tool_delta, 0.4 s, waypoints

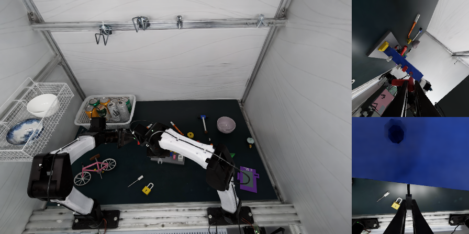R -80 725 384, 1 97 26, 100 -1 -1, 10. L -216 716 478, 91 32 26, 10 -77 63, 12. Camera 879, 0 76 65, 100 1 0

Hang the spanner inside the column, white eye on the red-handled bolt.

R504490501497500513495 L500500500501500499495
